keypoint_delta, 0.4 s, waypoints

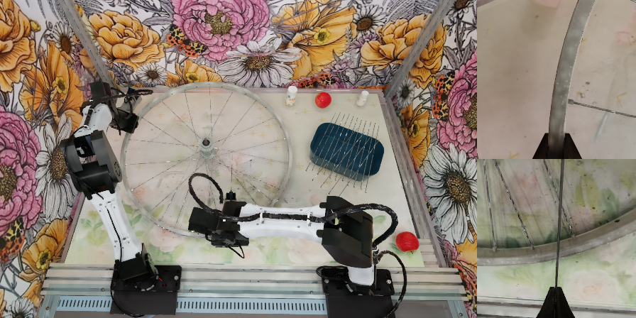R -30 865 238, -4 98 17, 100 4 1, 2. L -391 859 654, 13 88 46, 93 5 -37, 13. Camera 928, 0 86 51, 100 1 0

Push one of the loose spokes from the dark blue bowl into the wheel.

R496514564509499504500498505 L500500500496499502505500498
